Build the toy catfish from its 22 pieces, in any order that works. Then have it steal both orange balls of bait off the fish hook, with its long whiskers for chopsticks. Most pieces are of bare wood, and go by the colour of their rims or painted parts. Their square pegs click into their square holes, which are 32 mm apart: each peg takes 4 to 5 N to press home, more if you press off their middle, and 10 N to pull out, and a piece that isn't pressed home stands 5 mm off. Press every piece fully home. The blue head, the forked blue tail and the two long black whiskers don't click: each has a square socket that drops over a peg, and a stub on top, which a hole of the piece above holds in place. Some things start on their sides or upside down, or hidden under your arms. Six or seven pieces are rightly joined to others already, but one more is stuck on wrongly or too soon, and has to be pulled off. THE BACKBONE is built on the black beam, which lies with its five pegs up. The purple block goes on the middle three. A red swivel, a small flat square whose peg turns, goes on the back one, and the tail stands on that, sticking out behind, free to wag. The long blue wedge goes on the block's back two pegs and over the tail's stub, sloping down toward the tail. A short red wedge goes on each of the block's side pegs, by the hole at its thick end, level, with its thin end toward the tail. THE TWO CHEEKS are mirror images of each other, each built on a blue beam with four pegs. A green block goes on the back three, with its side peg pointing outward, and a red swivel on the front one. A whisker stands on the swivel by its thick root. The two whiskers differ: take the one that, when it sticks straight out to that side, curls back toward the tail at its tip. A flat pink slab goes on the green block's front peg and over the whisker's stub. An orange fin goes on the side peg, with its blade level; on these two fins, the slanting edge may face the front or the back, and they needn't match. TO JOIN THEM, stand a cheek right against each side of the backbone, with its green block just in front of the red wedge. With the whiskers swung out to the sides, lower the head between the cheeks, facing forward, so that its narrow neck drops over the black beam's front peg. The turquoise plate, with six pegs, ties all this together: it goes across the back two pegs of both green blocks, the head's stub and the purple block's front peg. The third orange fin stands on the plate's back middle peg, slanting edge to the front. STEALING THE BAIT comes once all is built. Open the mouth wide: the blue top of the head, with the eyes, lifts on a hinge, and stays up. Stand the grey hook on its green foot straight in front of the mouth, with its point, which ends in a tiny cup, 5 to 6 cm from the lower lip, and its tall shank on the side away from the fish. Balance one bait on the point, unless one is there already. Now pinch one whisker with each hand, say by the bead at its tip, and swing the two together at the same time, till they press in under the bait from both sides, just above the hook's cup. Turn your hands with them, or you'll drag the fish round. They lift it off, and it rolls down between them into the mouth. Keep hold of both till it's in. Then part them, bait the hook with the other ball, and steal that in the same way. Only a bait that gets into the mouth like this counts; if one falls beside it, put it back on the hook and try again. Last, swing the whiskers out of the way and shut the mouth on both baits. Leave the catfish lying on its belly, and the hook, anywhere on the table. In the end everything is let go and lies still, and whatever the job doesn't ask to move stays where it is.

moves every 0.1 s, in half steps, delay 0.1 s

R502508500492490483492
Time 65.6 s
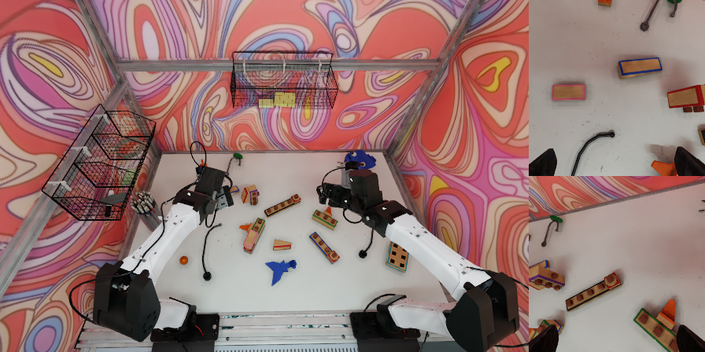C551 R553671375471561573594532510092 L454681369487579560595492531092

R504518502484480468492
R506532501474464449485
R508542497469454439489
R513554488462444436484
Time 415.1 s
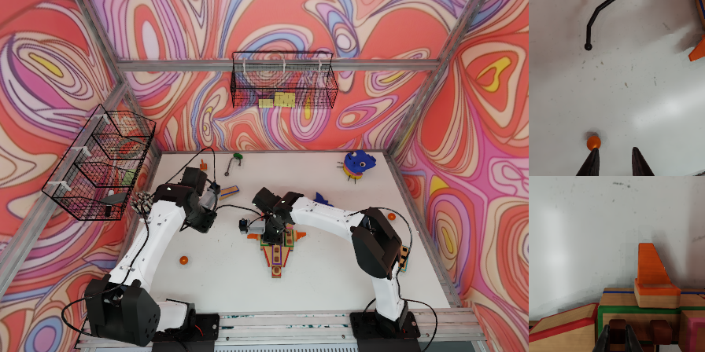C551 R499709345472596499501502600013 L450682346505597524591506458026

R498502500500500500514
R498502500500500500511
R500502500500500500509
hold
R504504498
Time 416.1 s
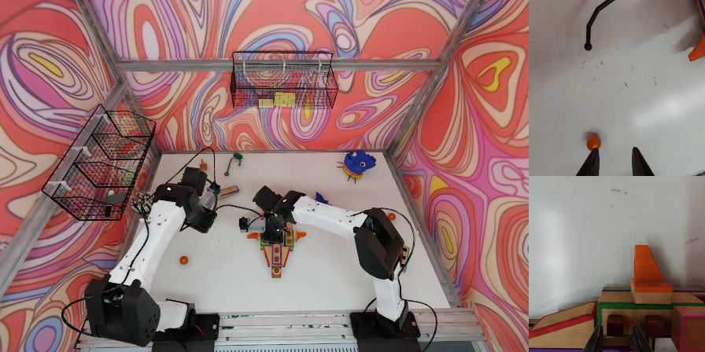C551 R501701347468595503504499600023 L450682346505597524591506458026

R612446559496554500500
R634470577492574501500
R647490586488586499500
R644492592490592503500
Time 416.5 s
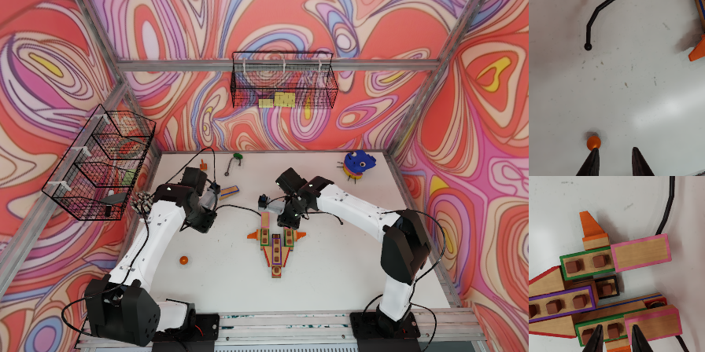C551 R518694359466593511533500594023 L450682345505597524591506458026

R640488596493592505505
R638484599497594506505
R637488605497594506507
R636494609497594506500
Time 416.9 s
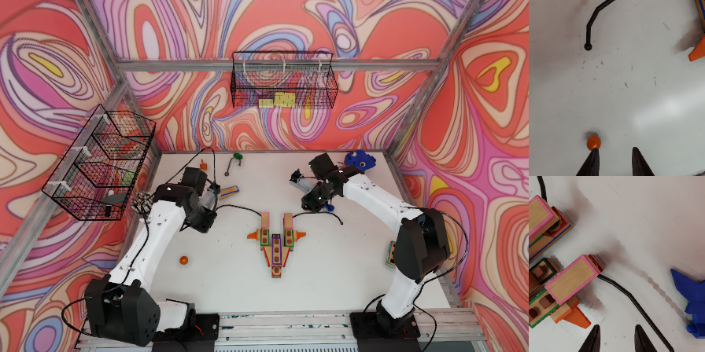C551 R541692376471593524572505569029 L450682345505597524591506458026

R638492611499592508507
R636492615499590510505
R640500611497588510507
R640504609497588510500
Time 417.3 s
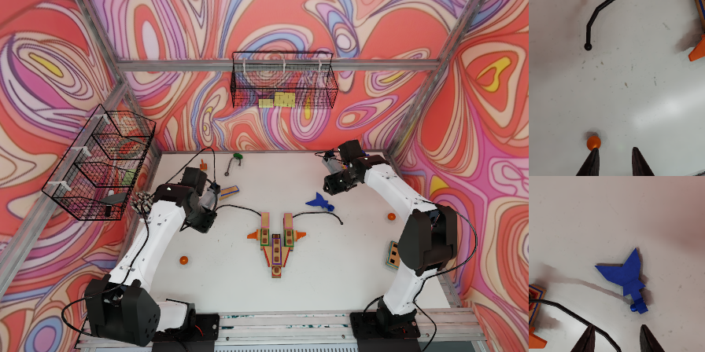C551 R567687395480590538596511525039 L450682345505597524591506458026

R641506604497586512500
R641508602497584512500
R643512600497580512500
R644516596498580514500
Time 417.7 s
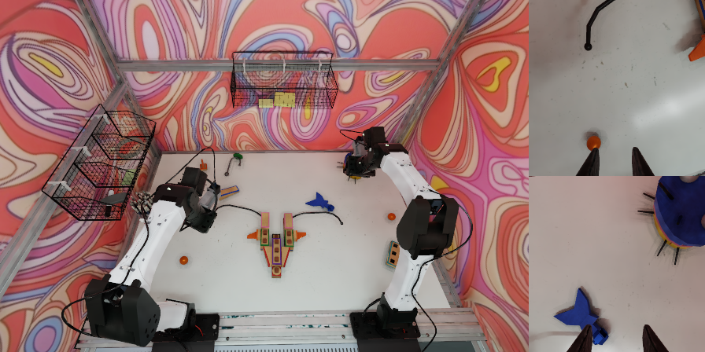C551 R587684412488587548598518491040 L450682345505597524591506458026

R627528584495570513500
R611536574493562513500
R567556553491542507500
R532570534491526505500
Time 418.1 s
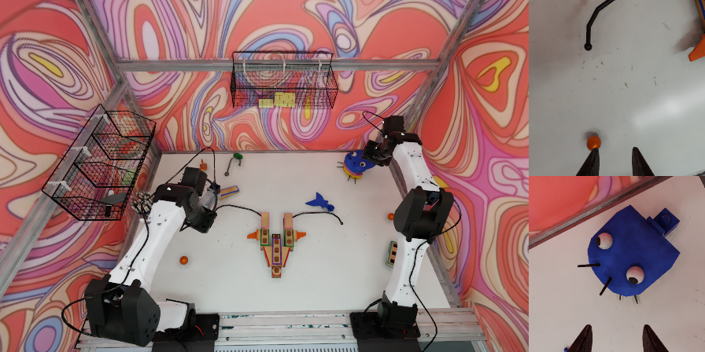C551 R605684427497584554589526464040 L450682345505597524591506458026

R509574507486514502500
R504562500486510500500
R504552500488508497500
R504548502490508497500
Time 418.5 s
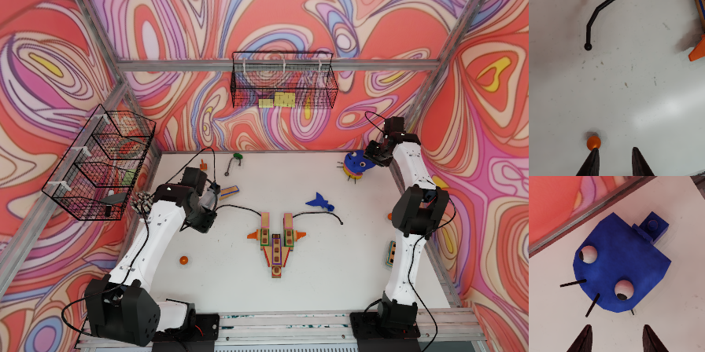C551 R607688427498586551587527460040 L450682345505597524591506458026

R504548502490506497500
R504544500490506497500
R504544500490506497500
R504544500490506497500
R504544502490506497500
R504544500490506497500
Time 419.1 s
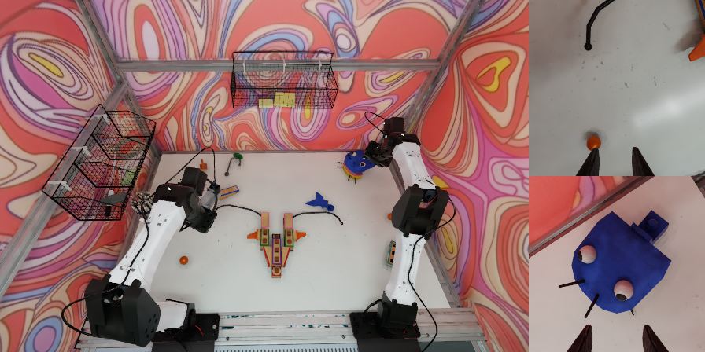C551 R607689427498586551587526459040 L450682345505597524591506458026

R502538500492506497500
R502524500496504496500
R500520500496504496500
R500518500
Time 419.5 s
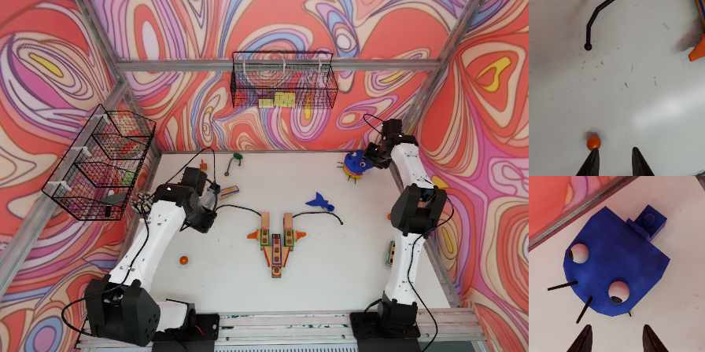C551 R607692427498587549587525458040 L450682345505597524591506458026

R500514502
R500514502
R500514502
R500514502
R500514502
R500514502
R500514502
R498514502
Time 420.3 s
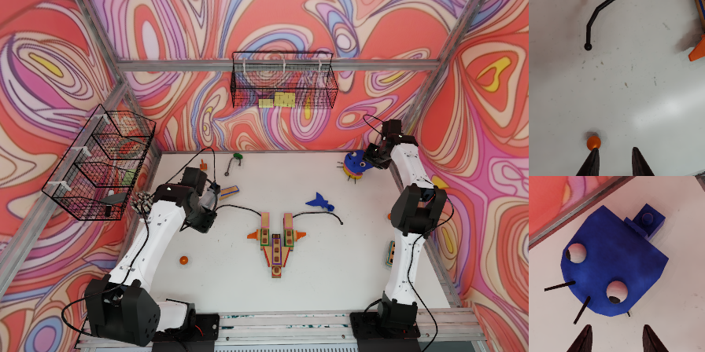C551 R607692427499587549587525457040 L450682345505597524591506458026

R498514502
R496514502
R496514502
R494520515
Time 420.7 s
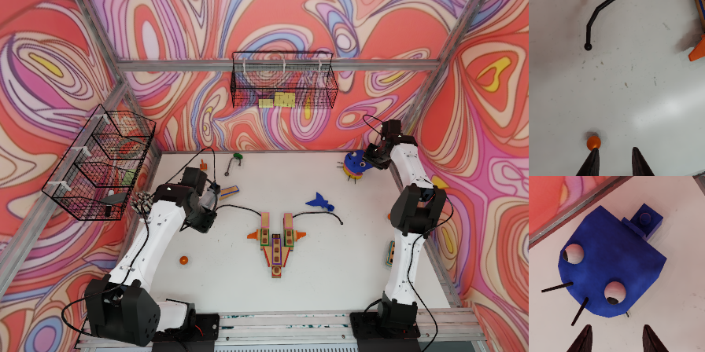C551 R607693427500588548587524456040 L450682345505597524591506458026

R493524527502500500500
R496530531
R495532525
R499522522
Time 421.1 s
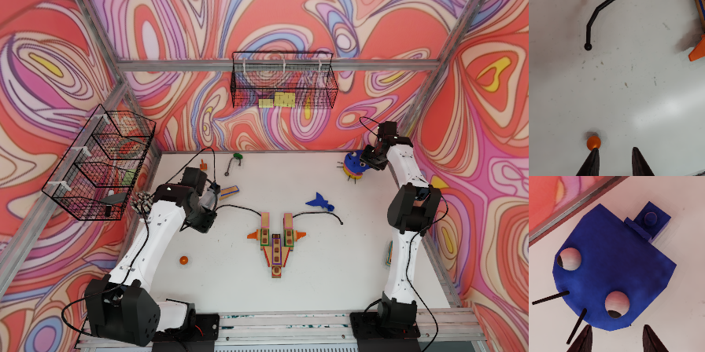C551 R607699430500588547587523456040 L450682345505597524591506458026

R498508520
R498502520506500497500
R498502520506500497500
R498506520
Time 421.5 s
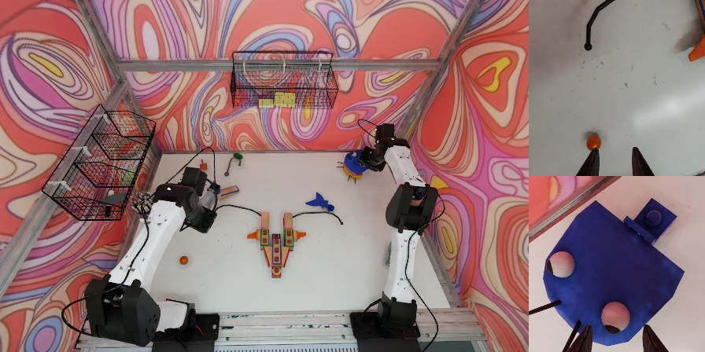C551 R607701432500588547587523456040 L450682345505597524591506458026

R497512512
R497514506500500500500
R498512502
R498510500
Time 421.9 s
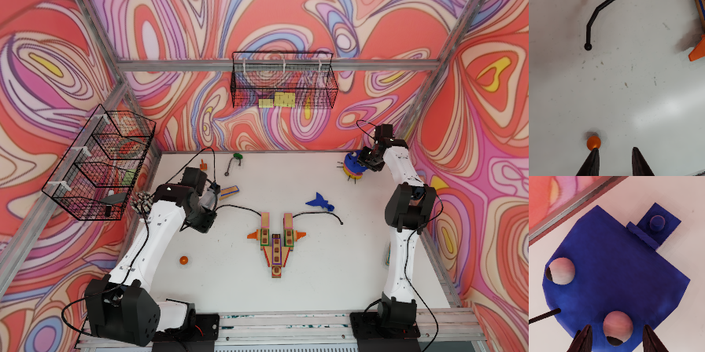C551 R607702432500588548587524456040 L450682345505597524591506458026

R498510500
R496510500
R498510500
R498510500
R496510498
R498510498
R498508498
R496506498
R496506500
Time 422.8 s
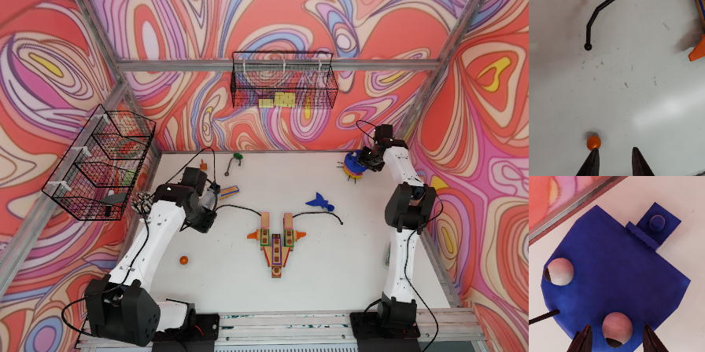C551 R607702432501588548587523456040 L450682345505597524591506458026

R496506500
R496506500
R496506500
R496506500
R498506500
R498506500
R496506500
R498506500
R498506500498498500495
R496506498498498500495
R496506498498498500490
R496506498498498502490
R496506498498498502490
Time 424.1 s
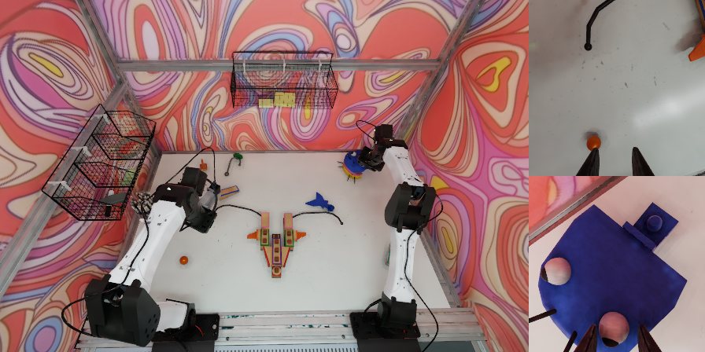C551 R607702433501588548587523456029 L450682345505597524591506458026

R496506498498498502490
R498508496498498502490
R500510496496498500490
R499510494496500500495
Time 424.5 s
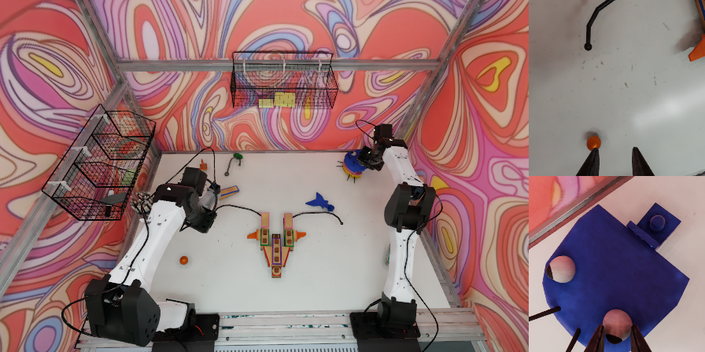C551 R607702433501587549587524456022 L450682345505597524591506458026

R499510494496498500495
R499488492500504500495
R499466488502510500505
R495468476502522500500
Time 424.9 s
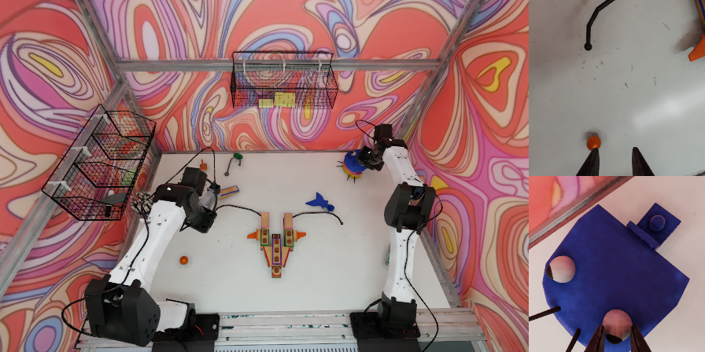C551 R607702433502587549586523455022 L450682345505597524591506458026

R494470466502532500500
R488470449502546502500
R487470443502556502500
R489470437504564502500
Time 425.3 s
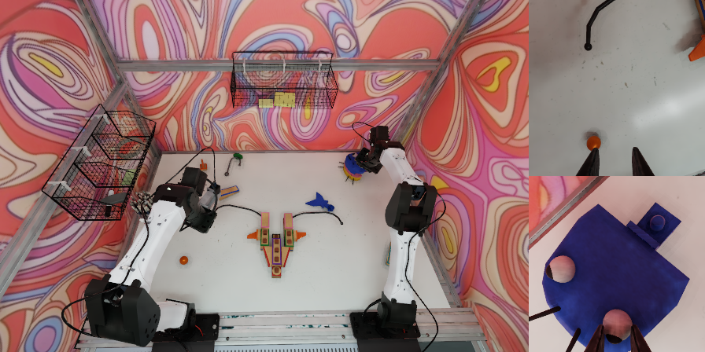C551 R604702427512588546575523438022 L450682345505597524591506458026

R493472436504570502500
R498472434504574502500
R500474432504576502500
R502474427502576500500
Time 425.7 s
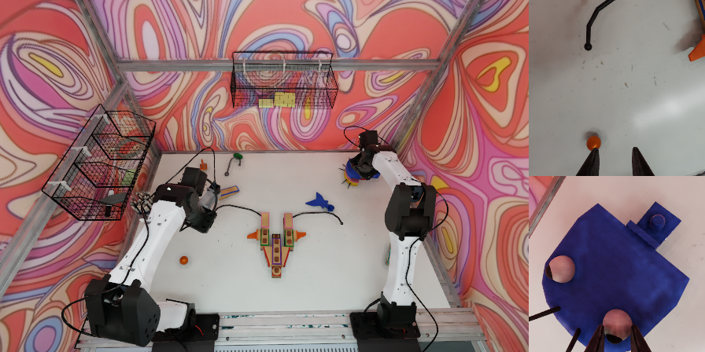C551 R601702420524587542554524419022 L450682345505597524591506458026

R501474421500576500500
R501474421500576500500
R503472419500576500500
R505486423498568498500
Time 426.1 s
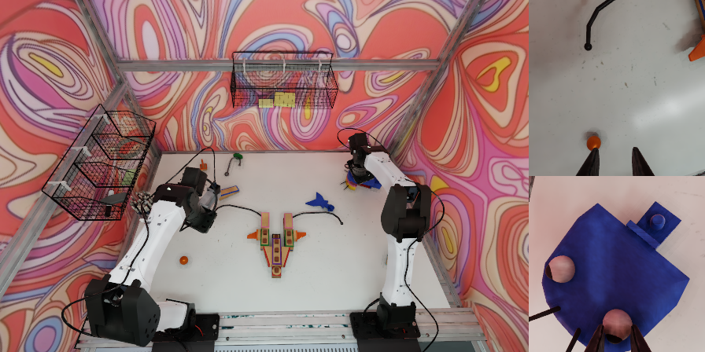C551 R599702412537587533520527406022 L450682345505597524591506458026

R505500423494562499500
R511500442494540497500
R513498458492520497500
R514502462488508497500
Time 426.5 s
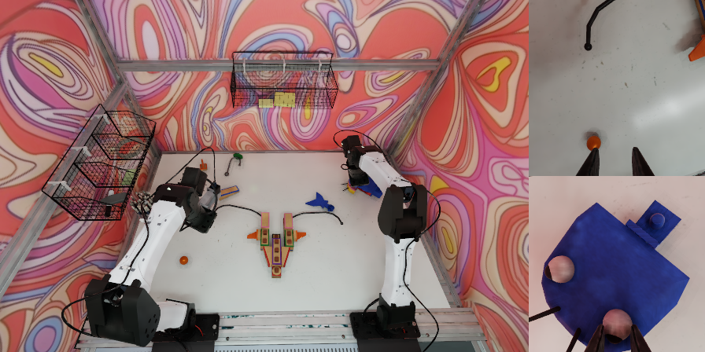C551 R598701409542586528502530405021 L450682345505597524591506458026

R514508462484504498500
R514508462484504498500
R514508462486504498500
R514508462486504498500
R514508462484504498500
R514508462484504498500
R514508462484504498500
R514508462484502498500
R514508462484502498500
R512508464484502498500
R510508463484502498500
R510508465486502498500
R510508465486502498500
R512508464484502498500
R512508464484502498517
R512508464484502498517
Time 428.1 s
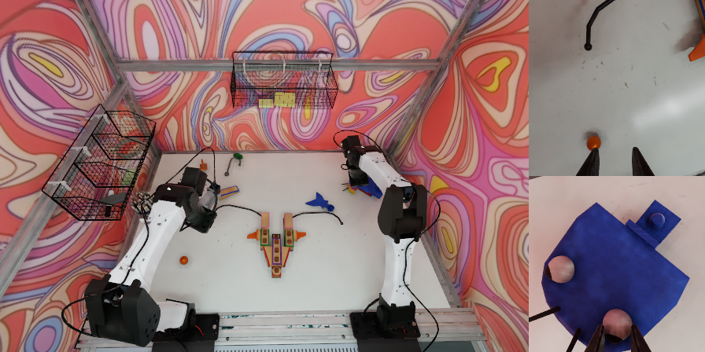C551 R598702408542587527502529404026 L450682345505597524591506458026

R510506467486502498512
R509504477492502497500
R507502477492500497500
R508502479492500497500
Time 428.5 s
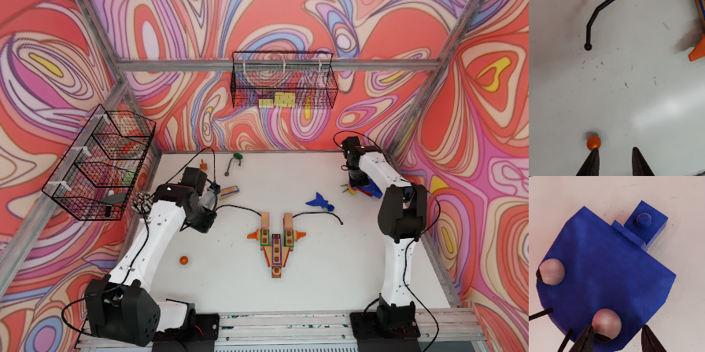C551 R599702407542587525501527404038 L450682345505597524591506458026

R497466474494500499500
R487430471498500498500
R494424468484480498500
R497422476476458499500
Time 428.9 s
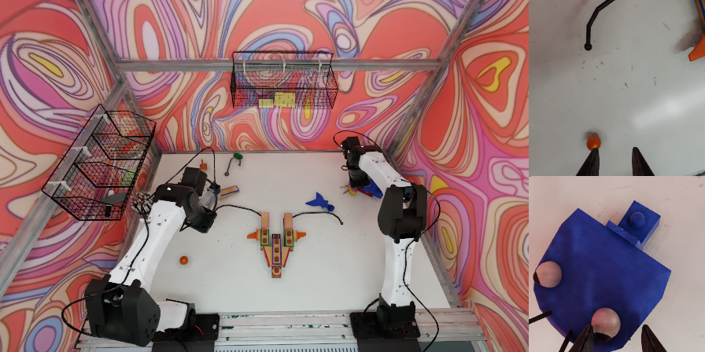C551 R598700404543588521502523403038 L450682345505597524591506458026

R512438484466434502500
R522460485456418503500
R535474486454406505500
R539482489455400507500
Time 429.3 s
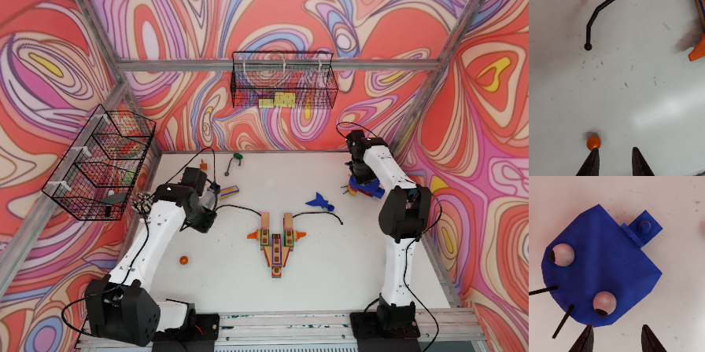C551 R601693403534592518538505407038 L450682345505597524591506458026

R533494490457394509500
R528498495461390511500
R524498495467386512506
R524496497471384513506
